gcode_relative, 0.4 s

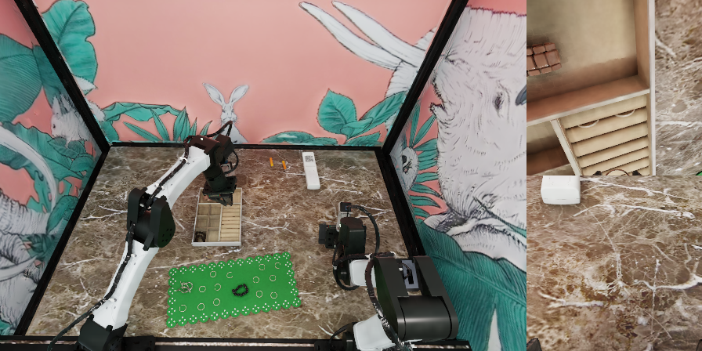R 356 -312 57, 83 -10 -55, -7 -99 8, 91. L 430 49 68, -12 -25 -96, -8 -96 27, 18. Camera -111 -60 884, 63 -1 -78, 1 -100 2

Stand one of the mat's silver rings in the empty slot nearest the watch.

T2 G91 G1 X1.1 Y2.1 Z-11.3 A0.4 B0.7 C1.1 S13.9
